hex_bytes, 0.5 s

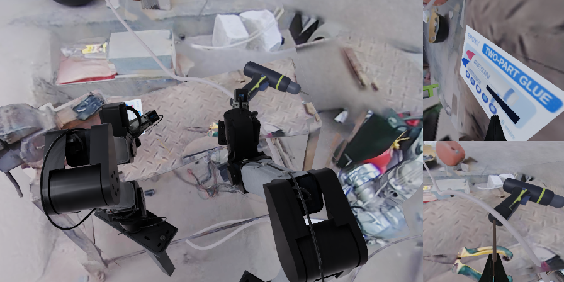R 69 664 487, 3 43 90, 100 -1 -2, 3. L -270 757 509, -28 66 69, 46 73 -51, 0. Camera 771, 0 85 53, 100 0 0

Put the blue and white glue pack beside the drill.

800800800800800800FFF97189277B8397F380AFFF
